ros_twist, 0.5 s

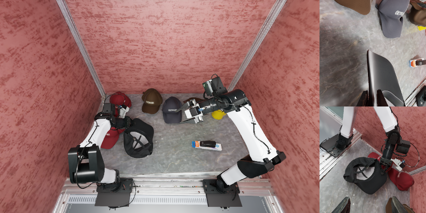R 214 -34 417, -12 89 -45, 78 36 51, 48. L 328 227 165, 37 -62 -69, -15 -78 61, 10. Camera -117 60 890, 63 -1 -77, 1 -100 1

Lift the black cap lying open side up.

right_twist: {linear: {x: 0.000, y: 0.000, z: 0.000}, angular: {x: 0.00, y: 0.00, z: 0.00}}
right_gripper: {position: 0.048}
left_twist: {linear: {x: -0.022, y: -0.053, z: 0.064}, angular: {x: 0.07, y: -0.64, z: -0.26}}
left_gripper: {position: 0.000}
